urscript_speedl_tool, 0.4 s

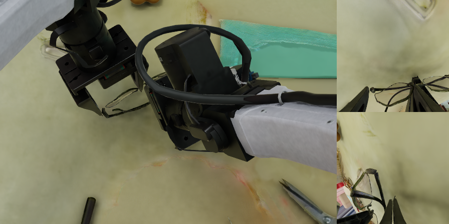R -11 675 411, -37 76 53, 39 65 -66, 0. L -74 651 410, 24 97 -7, 84 -17 51, 63. Camera 700, 0 86 51, 100 0 0

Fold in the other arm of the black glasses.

speedl(in_tool([0.000, -0.007, 0.007, 0.00, 0.00, 0.00]), a=5) # right
rq_move(255) # right
speedl(in_tool([0.000, 0.000, 0.000, 0.00, 0.00, 0.00]), a=5) # left
rq_move(95) # left
